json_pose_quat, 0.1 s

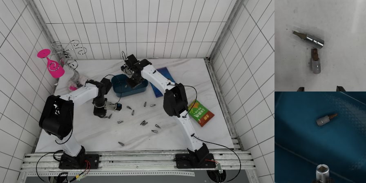R 438 30 87, 22 24 -94, 69 -73 -3, 10. L 253 205 55, -7 6 -100, -100 -2 7, 33. Camera -175 -3 909, 57 0 -82, 0 -100 -1
{"right": {"position": [0.438, 0.030, 0.087], "rotation": [0.073, -0.917, -0.363, -0.150], "gripper": 0.010}, "left": {"position": [0.253, 0.205, 0.055], "rotation": [0.003, 0.714, -0.699, -0.048], "gripper": 0.033}}

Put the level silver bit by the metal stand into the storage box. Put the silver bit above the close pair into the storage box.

{"right": {"position": [0.488, 0.045, 0.055], "rotation": [0.090, -0.956, -0.199, -0.195], "gripper": 0.000}, "left": {"position": [0.250, 0.203, 0.057], "rotation": [0.014, 0.710, -0.703, -0.042]}}
